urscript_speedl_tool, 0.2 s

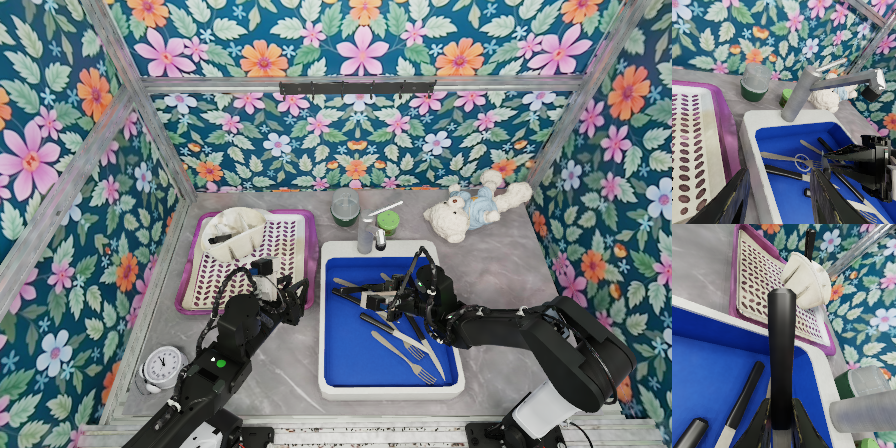R 68 777 417, -84 34 43, 12 -65 75, 15. L -90 684 387, 48 23 85, 85 -35 -38, 45. Camera 892, -1 78 63, 100 1 0

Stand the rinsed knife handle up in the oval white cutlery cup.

speedl(in_tool([-0.013, -0.008, 0.006, 0.04, 0.02, -0.02]), a=5) # right
rq_move(255) # right
speedl(in_tool([-0.068, 0.087, 0.012, -0.31, 0.04, 0.04]), a=5) # left
rq_move(130) # left
